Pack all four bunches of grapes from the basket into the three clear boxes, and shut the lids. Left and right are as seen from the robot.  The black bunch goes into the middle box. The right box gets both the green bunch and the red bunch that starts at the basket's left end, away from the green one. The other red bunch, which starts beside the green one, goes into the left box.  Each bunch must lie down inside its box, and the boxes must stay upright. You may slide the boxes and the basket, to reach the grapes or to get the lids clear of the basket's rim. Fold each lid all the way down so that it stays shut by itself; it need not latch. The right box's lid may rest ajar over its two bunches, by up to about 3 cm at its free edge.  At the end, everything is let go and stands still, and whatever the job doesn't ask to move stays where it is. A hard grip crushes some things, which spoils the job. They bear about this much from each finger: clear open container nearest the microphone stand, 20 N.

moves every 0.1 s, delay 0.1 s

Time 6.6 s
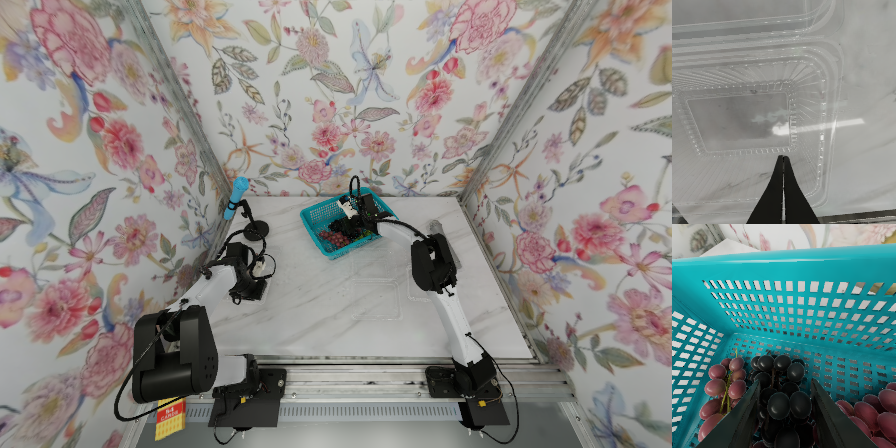C550 R506687409441565548572516567047 L433690326503599513599499486000

R501500500500500500490
R501500499500500500490
R501500499500500500490
R501501499499500500490
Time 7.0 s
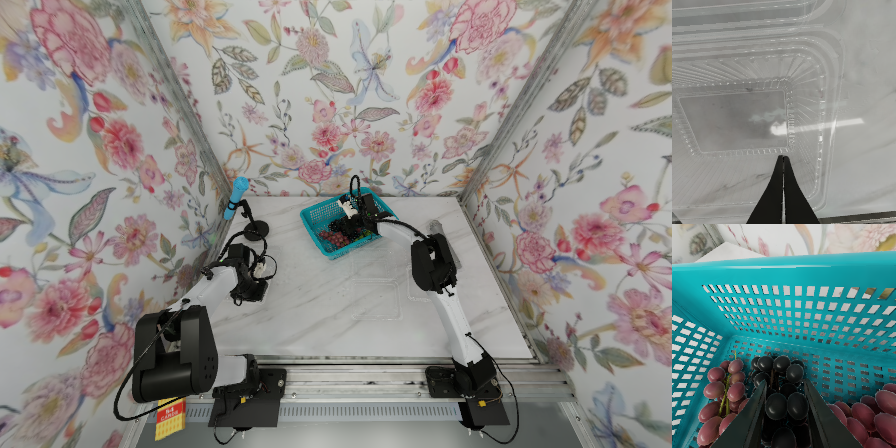C550 R506687409441564549573515567036 L434691326503599513599499486000

R501501498499500500490
R501501498499500500490
R501501498499500500495
R501501499500500499495
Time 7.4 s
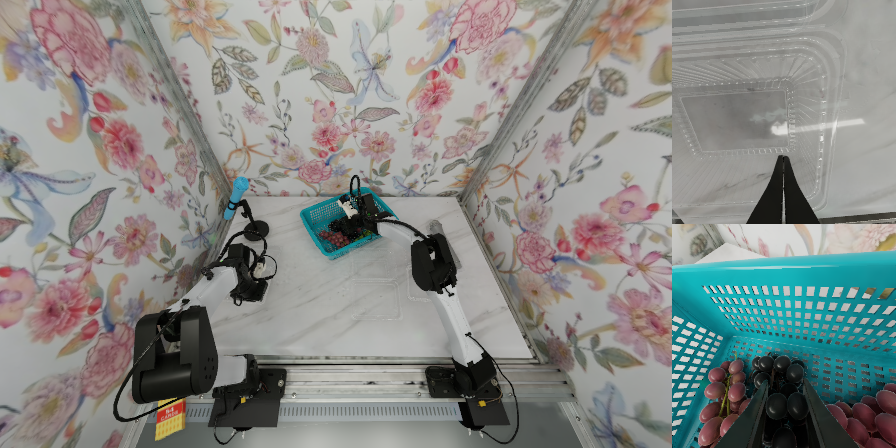C550 R506687409441564549573516566033 L434691326502599513599500486000

R501487500502500500495 L514500497500501500500
R502472501504500501505 L527501495500503500500
R504458501506500503500 L533500494500503499500
R505444501509500504500 L530500494500501499500
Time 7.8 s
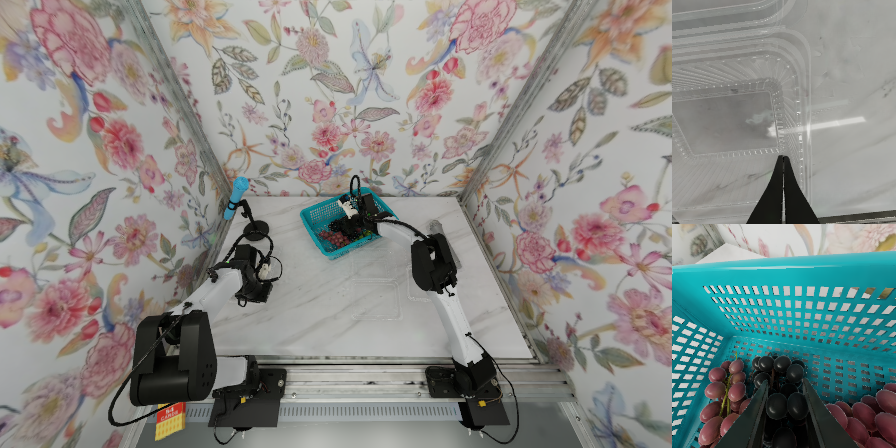C550 R507687409441564549573516566033 L439691325503599513598500482000

R506432502511500505500 L525500495500500499500
R507426495511495504500 L524501494
R509427487509490503500 L524500495500500500500
R511434478506486502500 L524500495
